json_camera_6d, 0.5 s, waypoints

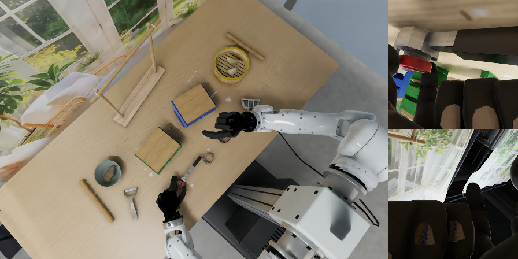R 51 13 901, -80 50 32, 48 22 85, 36, tips -11 -130 179, -4 -186 184, 3 -140 115, 13 -136 104, 23 -130 90. L -64 234 1075, 55 -49 67, -74 -66 12, 28, tips -28 132 183, -26 182 185, -9 137 114, 2 136 103, 13 133 91. Camera 1130, 1 -20 -98
{"right": {"position": [0.051, 0.013, 0.901], "rotation": [-0.354, -0.836, 0.420, 0.479, 0.224, 0.849], "gripper": 0.036, "thumb": [-0.011, -0.130, 0.179], "index": [-0.004, -0.186, 0.184], "middle": [0.003, -0.140, 0.115], "ring": [0.013, -0.136, 0.104], "little": [0.023, -0.130, 0.090]}, "left": {"position": [-0.064, 0.234, 1.075], "rotation": [-0.384, 0.565, 0.730, -0.739, -0.662, 0.124], "gripper": 0.028, "thumb": [-0.028, 0.132, 0.183], "index": [-0.026, 0.182, 0.185], "middle": [-0.009, 0.137, 0.114], "ring": [0.002, 0.136, 0.103], "little": [0.013, 0.133, 0.091]}}

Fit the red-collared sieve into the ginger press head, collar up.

{"right": {"position": [0.051, 0.013, 0.901], "rotation": [-0.353, -0.836, 0.421, 0.479, 0.225, 0.849], "gripper": 0.039, "thumb": [-0.011, -0.130, 0.179], "index": [-0.003, -0.186, 0.184], "middle": [0.003, -0.140, 0.115], "ring": [0.013, -0.136, 0.104], "little": [0.023, -0.130, 0.090]}, "left": {"position": [-0.062, 0.232, 1.077], "rotation": [-0.424, 0.594, 0.684, -0.736, -0.666, 0.122], "gripper": 0.007, "thumb": [-0.028, 0.132, 0.183], "index": [-0.027, 0.182, 0.185], "middle": [-0.009, 0.137, 0.114], "ring": [0.002, 0.136, 0.103], "little": [0.013, 0.133, 0.091]}}
